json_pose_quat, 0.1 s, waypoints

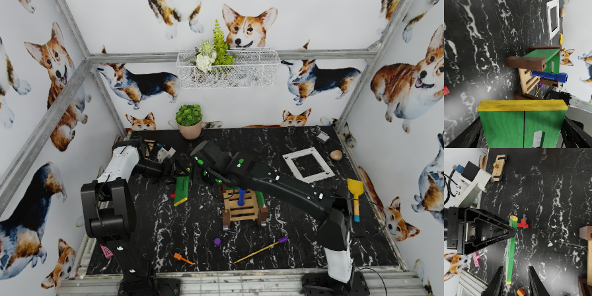R 297 138 244, 46 49 -74, 13 -86 -49, 27. L 341 211 167, 5 -79 -61, -11 -62 78, 81. Camera -130 61 891, 64 -1 -76, -3 -100 -1
{"right": {"position": [0.297, 0.138, 0.244], "rotation": [0.265, -0.932, -0.002, -0.246], "gripper": 0.027}, "left": {"position": [0.341, 0.211, 0.167], "rotation": [0.436, 0.898, -0.039, 0.047], "gripper": 0.081}}

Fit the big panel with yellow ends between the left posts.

{"right": {"position": [0.299, 0.142, 0.246], "rotation": [0.275, -0.928, -0.001, -0.252], "gripper": 0.026}, "left": {"position": [0.352, 0.206, 0.174], "rotation": [0.477, 0.877, 0.004, 0.053], "gripper": 0.040}}
